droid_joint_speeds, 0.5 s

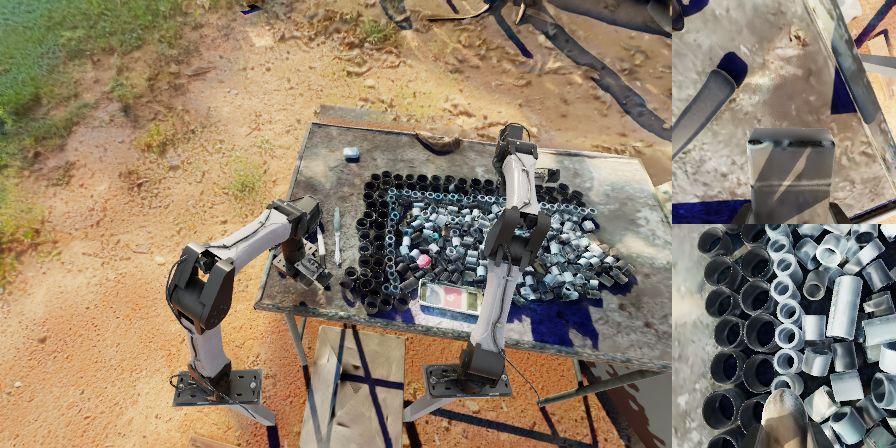R joints -16 143 143 -69 34 85, 506 -548 120, 12 -60 -79, -94 20 -29, 24. L joints -34 106 83 -68 7 95, 268 110 78, -10 -6 -99, -77 64 3, 37. Camera -159 25 955, 55 -2 -83, -3 -100 0

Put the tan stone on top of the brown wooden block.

[0.00, 0.00, 0.00, 0.00, 0.00, 0.00, 0.79, 0.00, 0.06, -0.18, 0.24, 0.00, 0.05, 0.65]
